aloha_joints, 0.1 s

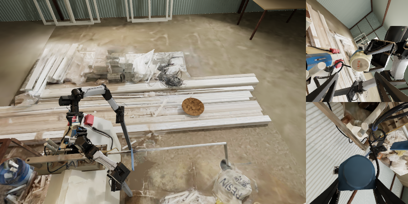R joints 33 100 123 -76 -42 93, 264 -3 374, 0 80 -60, -72 -41 -56, 63. L joints -38 56 50 -1 19 -54, 248 48 352, 55 -83 -11, -43 -39 82, 84. Camera -273 641 1414, -5 -61 -79, -100 9 0
[-0.657, 0.984, 0.878, -0.011, 0.335, -0.934, 0.89, 0.570, 1.751, 2.149, -1.335, -0.739, 1.623, 0.67]

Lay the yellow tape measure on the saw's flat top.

[-0.657, 0.980, 0.886, -0.007, 0.335, -0.930, 0.89, 0.570, 1.763, 2.152, -1.331, -0.749, 1.617, 0.24]
